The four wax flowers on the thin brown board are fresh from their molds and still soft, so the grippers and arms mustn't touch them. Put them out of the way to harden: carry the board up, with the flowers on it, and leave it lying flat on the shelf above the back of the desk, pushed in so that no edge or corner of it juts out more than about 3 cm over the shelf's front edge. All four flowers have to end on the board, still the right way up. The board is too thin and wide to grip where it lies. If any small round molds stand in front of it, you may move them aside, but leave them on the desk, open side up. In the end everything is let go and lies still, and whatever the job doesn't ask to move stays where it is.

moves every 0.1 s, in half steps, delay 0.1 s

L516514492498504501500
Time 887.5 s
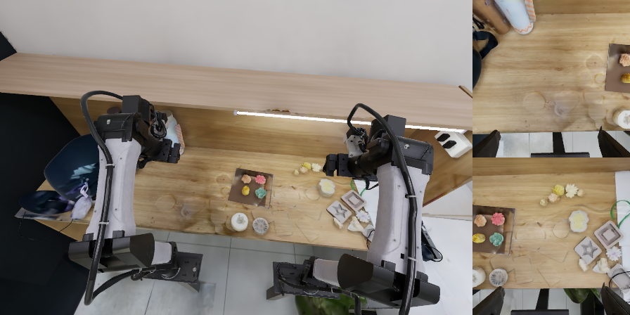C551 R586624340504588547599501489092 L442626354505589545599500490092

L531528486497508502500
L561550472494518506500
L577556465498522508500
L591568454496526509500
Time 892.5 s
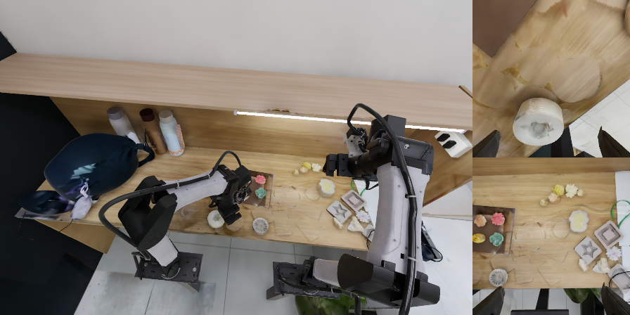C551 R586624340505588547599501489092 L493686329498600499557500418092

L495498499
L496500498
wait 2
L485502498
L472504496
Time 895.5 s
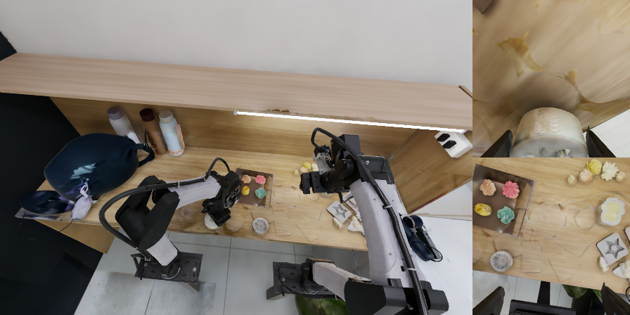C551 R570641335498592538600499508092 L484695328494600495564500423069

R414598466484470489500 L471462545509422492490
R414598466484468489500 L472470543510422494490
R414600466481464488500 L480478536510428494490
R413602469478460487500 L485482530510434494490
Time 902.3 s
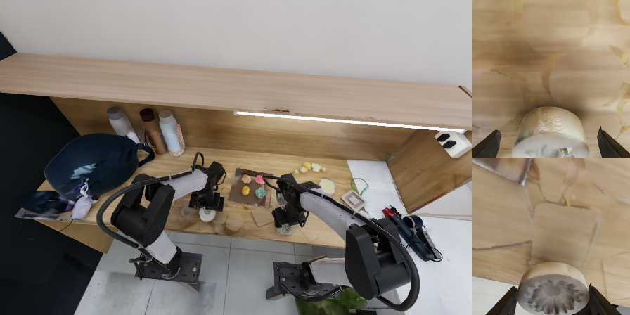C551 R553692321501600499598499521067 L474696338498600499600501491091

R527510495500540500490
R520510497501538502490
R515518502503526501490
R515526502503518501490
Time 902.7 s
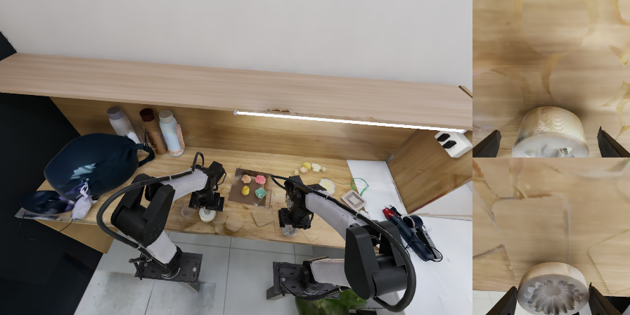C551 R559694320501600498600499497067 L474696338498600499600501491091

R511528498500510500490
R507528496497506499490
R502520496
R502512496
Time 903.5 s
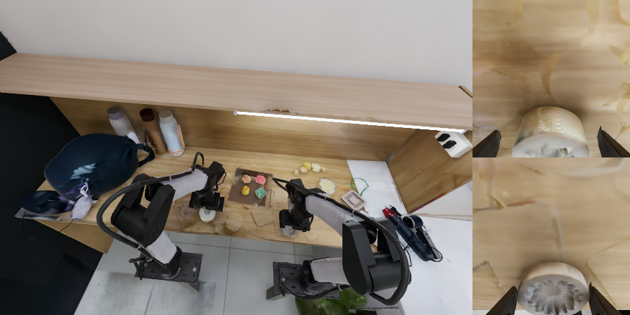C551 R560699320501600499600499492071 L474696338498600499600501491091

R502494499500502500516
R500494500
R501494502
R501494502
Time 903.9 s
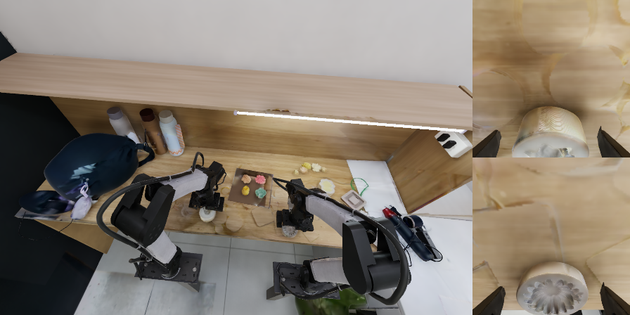C551 R561699320501600498600499491091 L474696338498600499600501491091

R501494502
R501494502
R499494503
R499494503
R500494504
R499494505
R499496505
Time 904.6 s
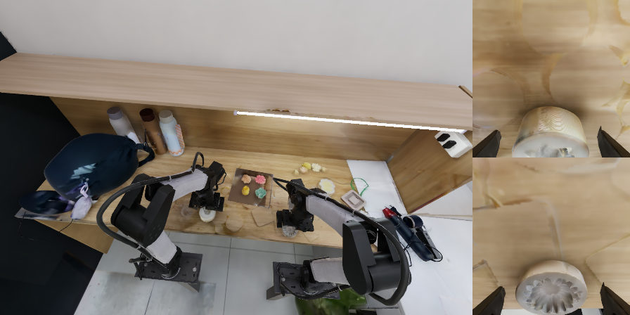C551 R561698320501600498600499491091 L474696338498600499600501491091

R499496505
R499496505
R499496505
R499498503
hold
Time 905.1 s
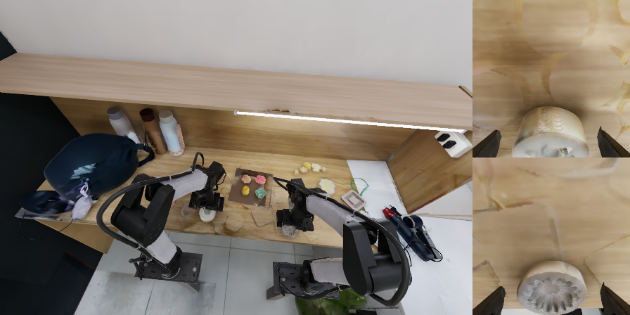C551 R561698320501600499600499491091 L474696338498600499600501491091

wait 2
R499480503 L500478500
R499462503 L502456499
R497432525 L513424506511508503500
R495412545507500500500 L527400521524514504500
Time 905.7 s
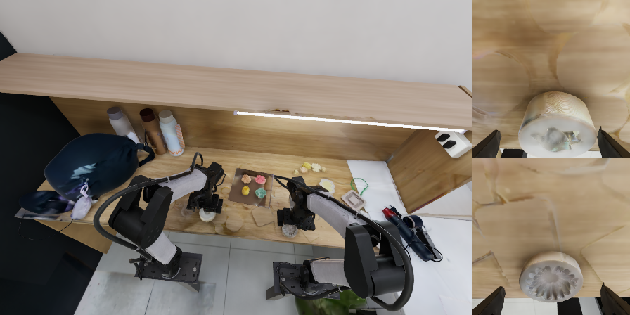C551 R561693320501600497600499491091 L472693334496600494599503491091

R485414584514502501500 L536400518538528512500
R479428609518504499500 L534412514550536521500
R473458624514506496494 L534430505555540529500
R469480626510506494494 L530436503559540532500
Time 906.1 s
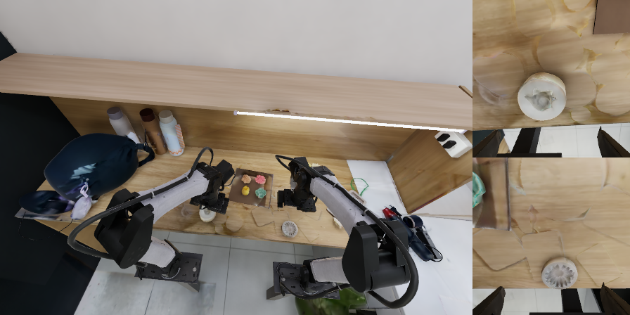C551 R559679332499600506599501489091 L478681333493599508597508477091

R460498627507504493483 L530448496560540534500
R455506630510504494486 L529456490561538535500
R450516633510506494480 L528472481562538537491
R447522636512506493486 L528482476564536536491
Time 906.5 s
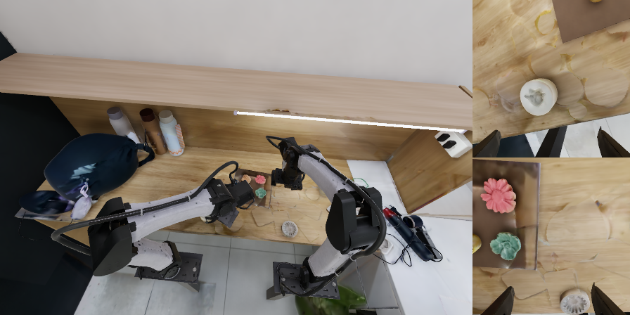C551 R552675357501599513599501486069 L487672327486590541582534454089

R441528634512506493480 L530490472565536533489
R437534632512506493486 L535498469565536533493
R432540626512506493479 L537510465566536532491
R428546621512506493485 L542514461566538528493
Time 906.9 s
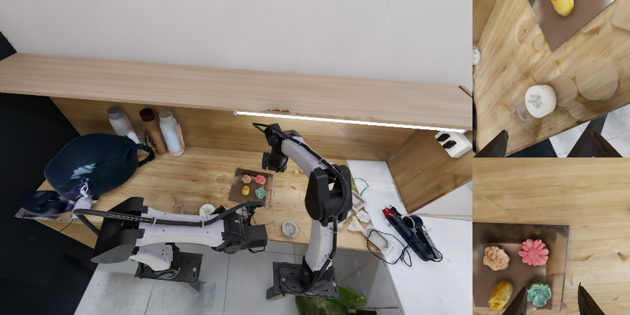C551 R542677380502598521599502484043 L493673318486573567560561447075

R428550598511506491486 L544520457567540525491
R433554578511506491493 L549526454565544522494
R446552547508506490500 L548536452563546518491
R458548528506506491500 L546542449562548516493
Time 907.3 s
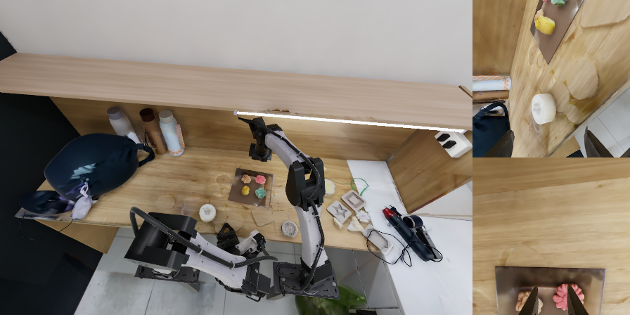C551 R530682397503596529598502482026 L499679308494547588532584457064

R476538515505504492500 L541552452559548516490
R487528510503502493500 L541560452555550513493
R494526506501502495500 L538560458547548509491
R494526506500500493500 L540560462538546505494
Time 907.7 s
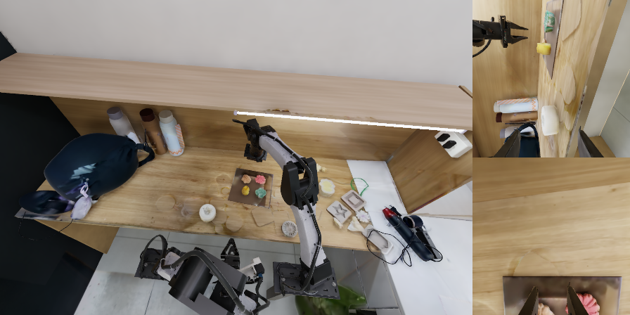C551 R527684399505595531598501480026 L501688300511519598506598480051

R495526503499500494500 L534550472527538498491
R494526501499500494500 L529542478518530496493
R494524501 L523526484507520493500
R494516501 L519518486502514492500
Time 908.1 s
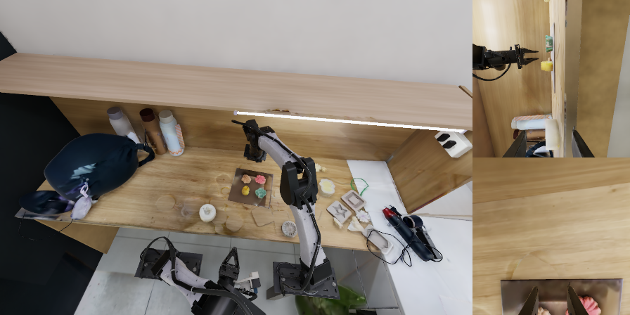C551 R527685400507595531598500479026 L504695297526505596497600496041

R498508501 L517512490501510495500
L514512492501508497500
L510512494502506499500
L509512492502506499500
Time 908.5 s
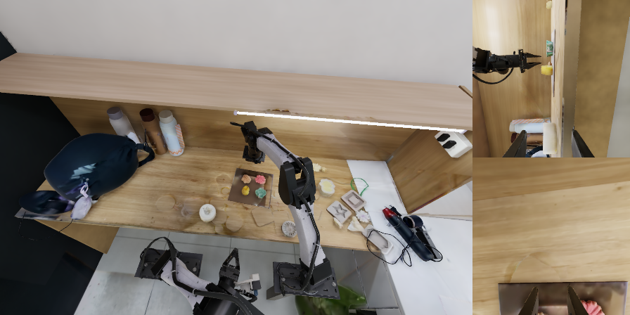C551 R526688400508595531598498479026 L505696297530503595500600496041

L507510493
L505506497
hold
hold
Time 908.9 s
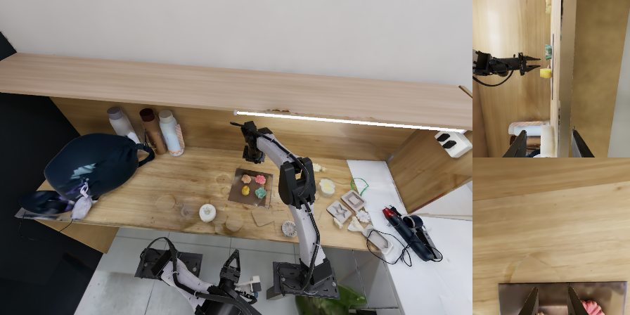C551 R526688400508595531598498479026 L506697296532503595501600497041

hold
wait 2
R497514499
R495530499
R498550492
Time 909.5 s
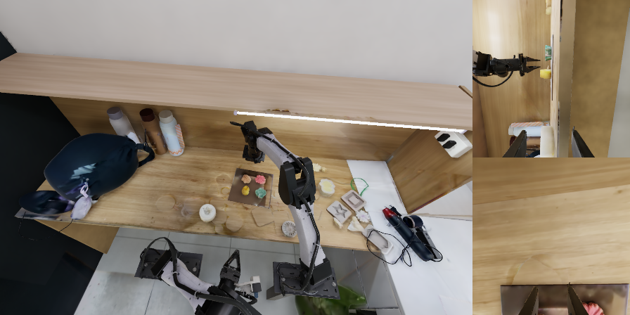C551 R526687401507594534598500479026 L506697296532503595501600497041

R501570483492498498500
R502570480491498496500
R502570480491498496500
R502568480489498497500
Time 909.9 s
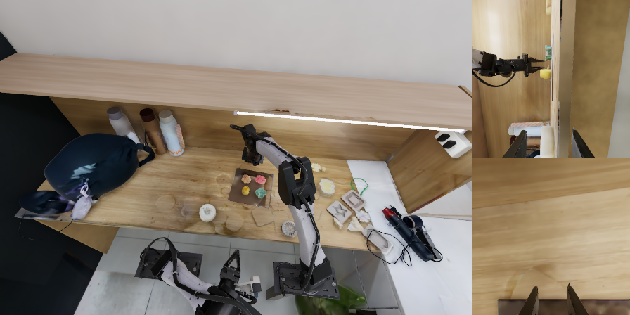C551 R525693403506593536598501479026 L506697296532503595501600497041

R504566479489498497500
R502556473489498497500
R501546467491498496500
R499538463491498496500
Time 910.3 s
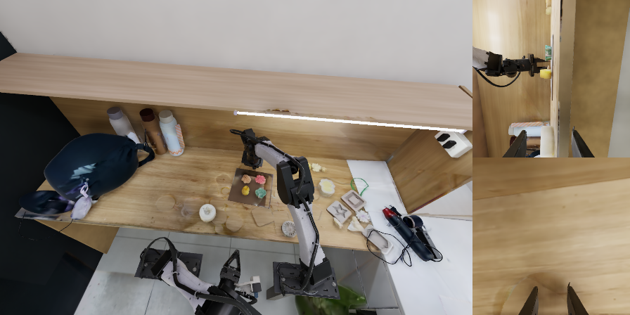C551 R525699402507593535598501479026 L506697296532503595501600497041

R497530460492498498500
R495528454490498499500
R493528446488498500500
R493528439486498499500
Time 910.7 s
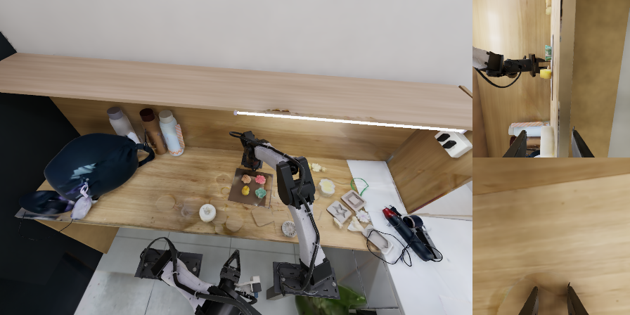C551 R525700401508592537598500479026 L506697296532503595501600497041

R492528437486498499500
R494528436486498499500
R493530431486498499500
R493530420482500501500
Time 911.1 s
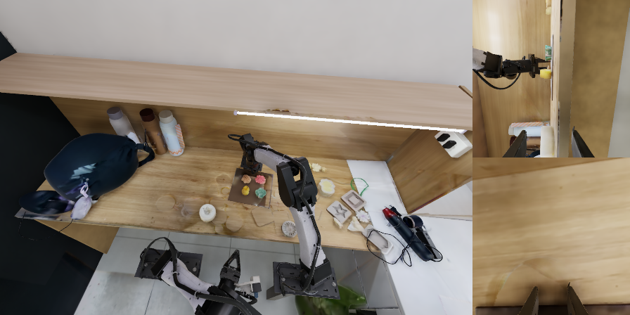C551 R525700398509592538598500478026 L506697296532503595501600497041

R491528409480500503500
R492530399476502503500
R490530391473502505500
R489532390469502507500
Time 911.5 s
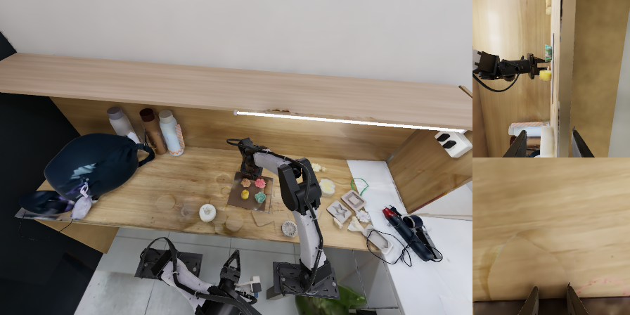C551 R525700391509593536597499476026 L506697296532503595501600497041

R487532386467502508500
R488530383465502507500
R487528379465502507500
R486530377465504507500
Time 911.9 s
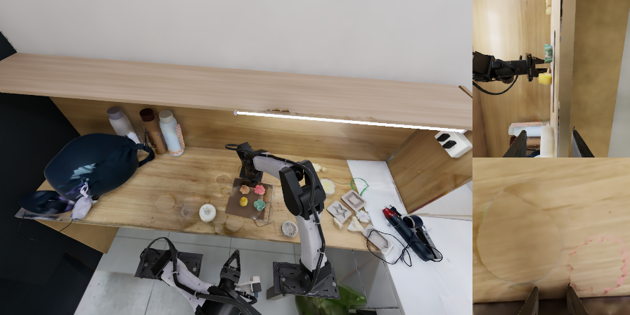C551 R523700379508595529596500473026 L506697296532503595501600497041

R486532377466504509500
R485530380466504509500
R489530385465502507500
R490524396467502508500
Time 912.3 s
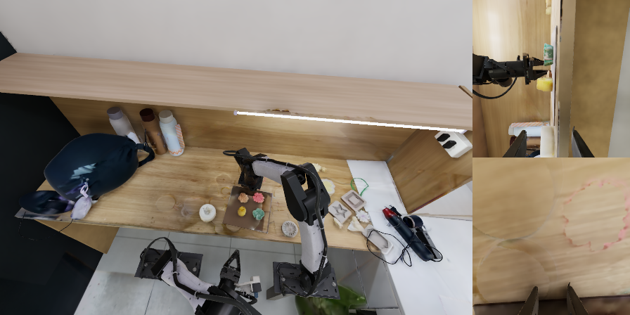C551 R521700368506597521596500471026 L506697296532503595501600497041

R491524405469502507500
R494520410471502506500
R493518415471502506500
R496520420474502507500
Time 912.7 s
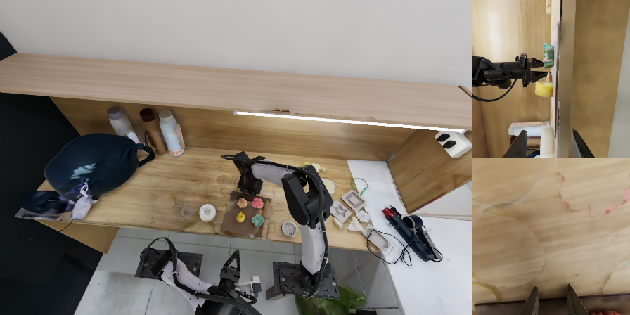C551 R520700361505599515595500469026 L506697296532503595501600497041

R497518429477500505500
R497518429477500505500
R498518431477500505500
R497518429477500505500
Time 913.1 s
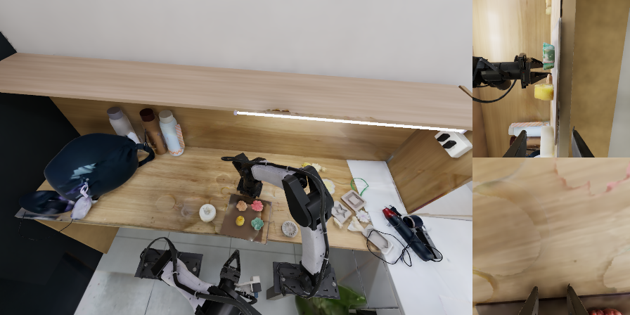C551 R519700359504599513595500468026 L506697296532503595501600497041

R499520433477498505500
R499520437479498504500
R500522442480498503500
R501522443480498503500
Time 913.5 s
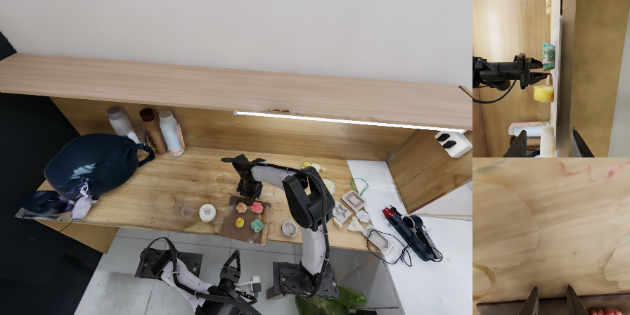C551 R519700356503599511595501468026 L506697296532503595501600497041

R502520445480498503500
R500500500500500500500
hold
R501500495
R500502493
R500502493
R500502493
R500502493
R500502493
R501502495
R501500495
R500500496
R500500496
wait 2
R496500486
R494504478
R492504463
R492506449
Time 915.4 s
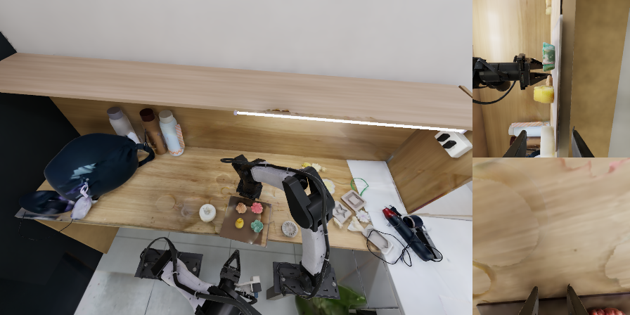C551 R518700355503599511595501467026 L506697296532503595500600497041

R495508456
R497506460
R499506463
R498506462
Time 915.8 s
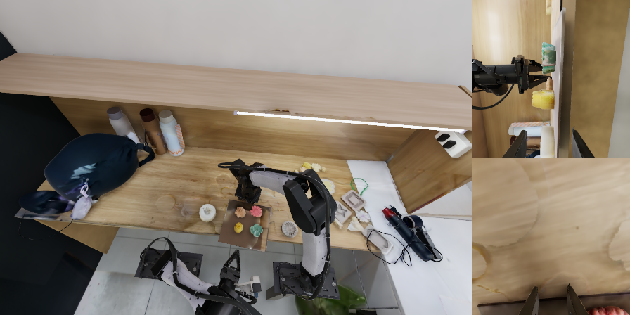C551 R517700351503599512595501468026 L506697296532503595500600497041

R497506464
R498506466
R498506466
R498506466
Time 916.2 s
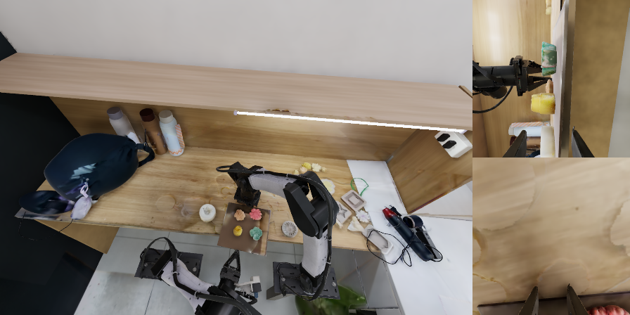C551 R516700347504599511595500468026 L506697296532503595500600497041

R500504469
R502504476
R503504482
R504504484
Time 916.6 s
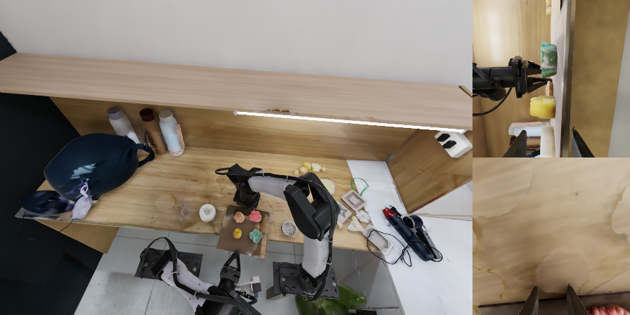C551 R516700345504599511595500467026 L506697296532503595500600497041

R504504484
R500500500500500500500
R500500500
hold
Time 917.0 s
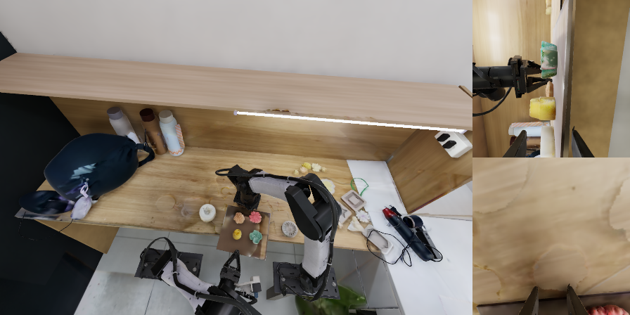C551 R516700344503599511594501467026 L506697296532503595500600497041

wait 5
R505496527 L500506504500504500493
R511490552 L499512510500510500493
R517458567504496500500 L502514515500514500489
R529430574508490498500 L504508518503516505492
R558398568512482497500 L507500515504512507491
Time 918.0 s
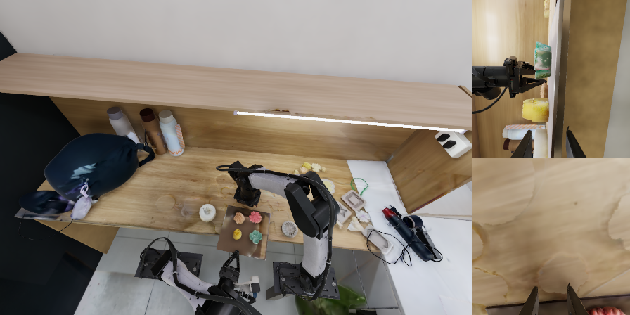C551 R516699347503600510594500467026 L506699296535504594503600495030

R582376565518478499500 L508494509506508506495
R611364552522476498500 L508490502504506502491
R623358544526474501500 L507492503502504499493
R636374527524474497500 L503494505501504497491
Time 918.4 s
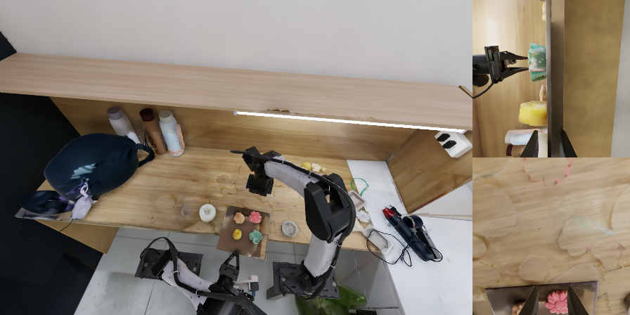C551 R530683353503599511596500473026 L506700298538503593499600497017

R644390513520472495500 L502492503501504497494
R645406496515472493500 L504494502499502498488
R646418482512472493500 L501496502499502498491
R619438479510474494500 L501496502
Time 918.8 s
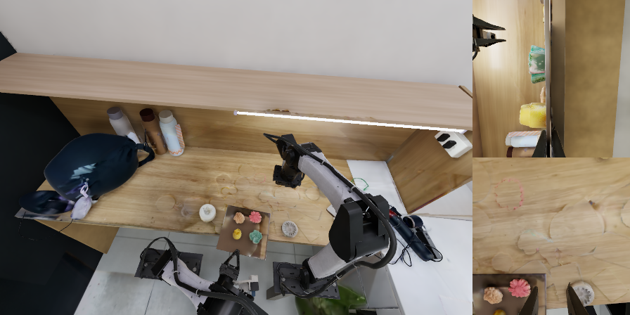C551 R554666353503598519598501480026 L507700298539503592499600497004

R595452479509476495500 L502496499
R553474487505480497500 L502496499
R528486492503484498500
R512492497502488499500
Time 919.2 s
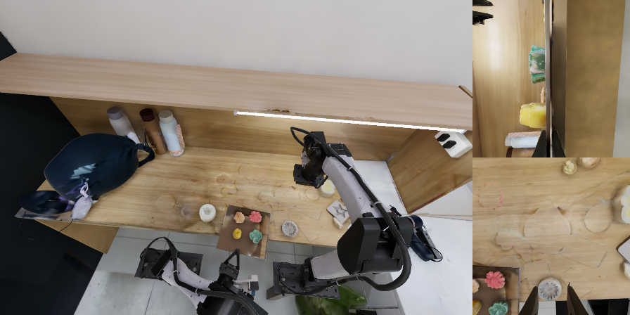C551 R567660351503597523599500487026 L507700298539503592500600497004

R513492499503494498500
R513490499
R513490499
R512490500
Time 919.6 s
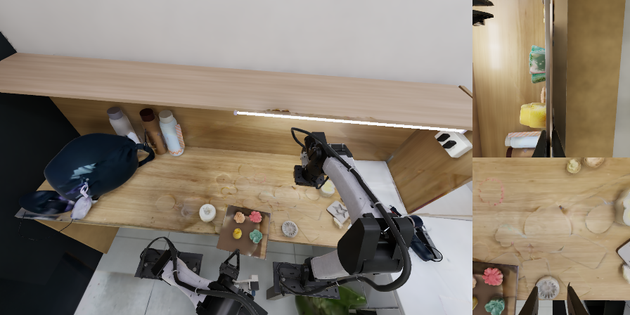C551 R567660350502597523600500491026 L507700298539503592500600497004

R508494502
R505496501
hold
hold
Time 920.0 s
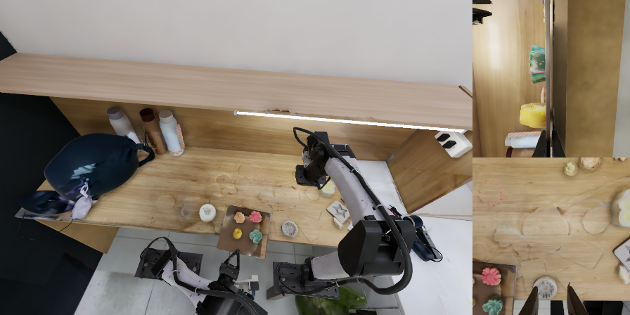C551 R568659350502597524600500491026 L507699298539503592500600497004

hold
L501484502
L500468504
L500438507
L500416512499500503497
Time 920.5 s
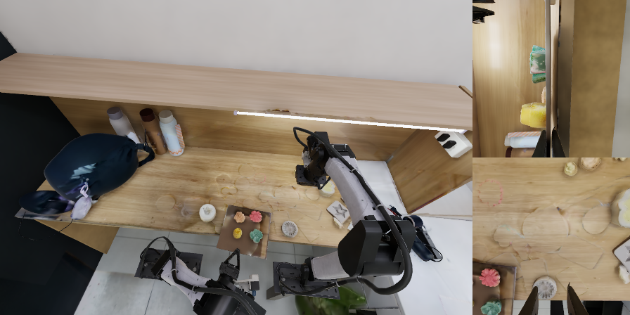C551 R568659350502597524600500491026 L507697298539504592501600496004

L502402515
L504398514502502508497
L505418511506504513497
L503432510509506515497
